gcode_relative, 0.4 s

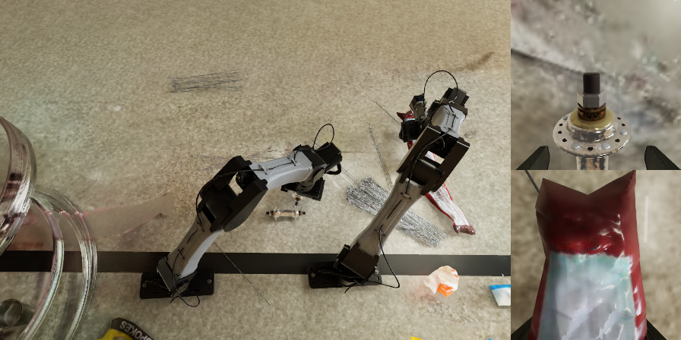R 446 -551 22, 36 -5 -93, 1 -100 5, 68. L 262 -144 14, 15 -4 -99, -34 -94 -1, 75. Camera -128 19 922, 46 -2 -89, -6 -100 -1

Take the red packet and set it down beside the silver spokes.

T1 G91 G1 X-0.5 Y-1.1 Z0.0 A0.0 B0.0 C0.0 S27.6
T2 G91 G1 X0.3 Y0.2 Z0.0 A0.0 B0.0 C0.0 S74.1
